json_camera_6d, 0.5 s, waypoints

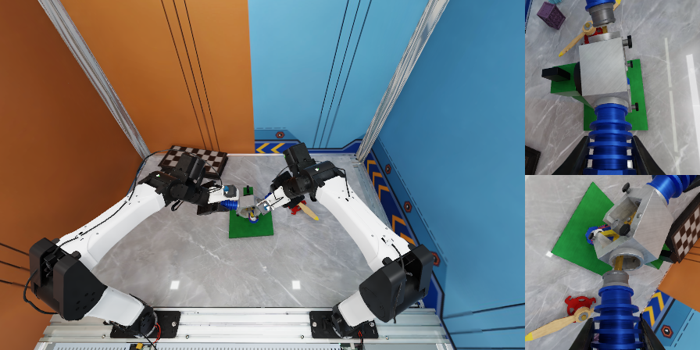R 45 69 693, -43 28 86, -54 -84 1, 40. L -126 100 705, 61 35 72, 0 90 -44, 39. Camera 796, -1 -64 -77
{"right": {"position": [0.045, 0.069, 0.693], "rotation": [-0.724, 0.463, -0.512, -0.542, -0.841, 0.006], "gripper": 0.040}, "left": {"position": [-0.126, 0.100, 0.705], "rotation": [0.795, -0.267, -0.545, 0.002, 0.899, -0.437], "gripper": 0.039}}

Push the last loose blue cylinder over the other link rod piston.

{"right": {"position": [0.040, 0.071, 0.696], "rotation": [-0.727, 0.460, -0.510, -0.533, -0.846, -0.004], "gripper": 0.000}, "left": {"position": [-0.126, 0.100, 0.705], "rotation": [0.795, -0.267, -0.545, 0.002, 0.899, -0.437], "gripper": 0.000}}
